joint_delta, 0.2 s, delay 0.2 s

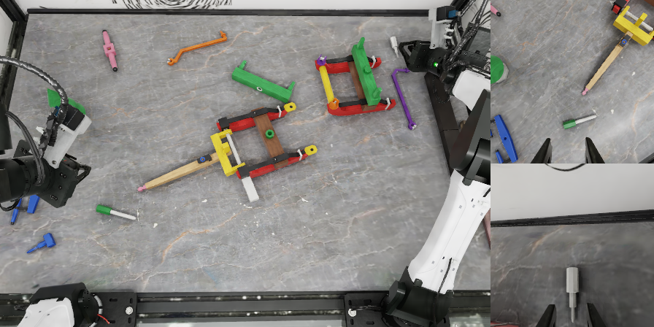R joints -20 142 101 1 -36 -6, 614 -418 41, 78 34 -52, 22 -93 -29, 26. L joints 6 59 61 -66 19 34, 234 276 215, 45 -28 -85, -53 -85 -1, 27. Camera -7 5 853, 36 -2 -93, -1 -100 2

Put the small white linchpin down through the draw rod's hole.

R503540548493481525499 L500501500500500500499
